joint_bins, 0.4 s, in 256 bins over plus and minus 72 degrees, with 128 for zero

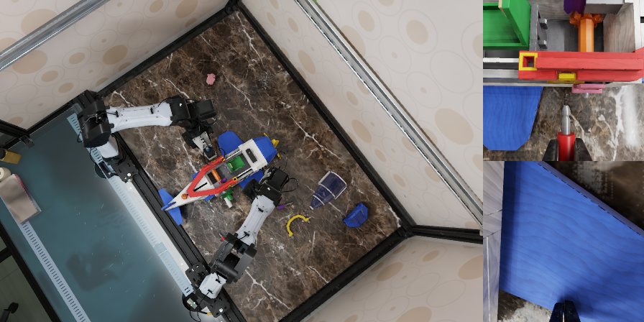R joints 23 123 85 -53 -19 6, 341 -107 25, -15 31 -94, 23 -91 -34, 2. L joints -20 100 71 -52 29 72, 298 112 114, -3 -51 -86, -100 7 -1, 12. Camera 262 -157 1346, 9 12 -99, 81 -59 0

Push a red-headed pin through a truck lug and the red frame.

128 129 129 127 128 128 4 125 129 128 130 128 125 0
